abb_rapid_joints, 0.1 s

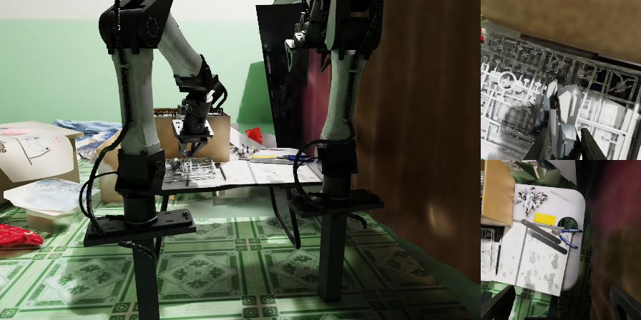R joints -14 78 98 -83 -7 -12, 281 -269 302, 49 1 -87, -1 -100 -1, 94. L joints -37 90 55 -36 -25 -42, 306 83 73, 49 17 -86, 19 -98 -8, 31. Camera -696 211 315, 93 -27 -26, -28 -96 -1
T_ROB_R: MoveAbsJ [-13.7,77.7,98.5,-82.7,-7.1,-11.6], vmax, fine, tool0;
T_ROB_R: g_MoveTo 94.0;
T_ROB_L: MoveAbsJ [-36.6,89.8,54.9,-36.3,-25.3,-41.9], vmax, fine, tool0;
T_ROB_L: g_MoveTo 31.2;

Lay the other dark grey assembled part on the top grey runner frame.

T_ROB_L: MoveAbsJ [-27.4,81.0,46.5,-25.3,-17.2,-24.3], vmax, fine, tool0;
T_ROB_L: g_MoveTo 13.0;
